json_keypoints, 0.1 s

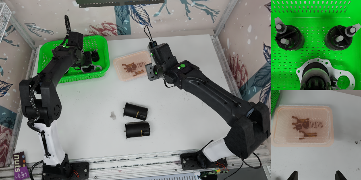R 389 -114 193, 63 18 -76, 27 -96 0, 50. L 533 232 91, 47 5 -88, 10 -100 0, 26. Camera -43 -7 847, 45 -3 -89, -8 -100 -1
{"right": {"points": [313.6, -135.3, 284.3, 379.5, -80.4, 193.5, 398.5, -147.7, 193.5]}, "left": {"points": [476.5, 226.7, 196.8, 535.0, 209.4, 90.8, 530.4, 255.4, 90.9]}}

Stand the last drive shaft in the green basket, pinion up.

{"right": {"points": [313.8, -135.5, 284.5, 379.6, -80.6, 193.6, 398.6, -147.7, 193.5]}, "left": {"points": [476.9, 227.1, 201.7, 536.7, 200.5, 96.2, 530.8, 264.3, 96.2]}}
